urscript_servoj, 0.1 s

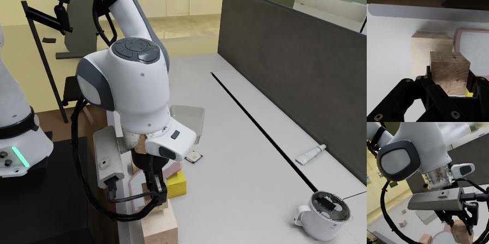R joints 7 12 -45 -148 23 155 -60, 329 -296 144, -1 0 -100, -1 100 0, 50. Camera 283 -641 607, 25 76 -60, 95 -31 1
servoj([0.1160, 0.2031, -0.7897, -2.5826, 0.3957, 2.7060, -1.0552])
rq_move(108)

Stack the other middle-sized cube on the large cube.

servoj([0.1104, 0.2085, -0.7724, -2.6007, 0.4255, 2.7324, -1.0744])
rq_move(224)
